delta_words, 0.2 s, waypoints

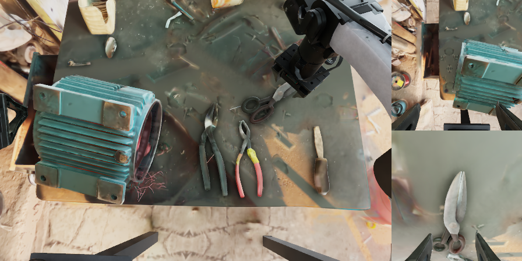R 206 607 286, -4 100 -3, 68 0 -73, 51. L -299 353 131, 0 89 46, 100 2 -3, 92. Camera 658, -2 96 28, 100 2 0

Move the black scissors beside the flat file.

R right 11 up 3 away 11 tipaway 1 cw 9 tipright 2 open 1 L right 0 tipaway 0 open 1
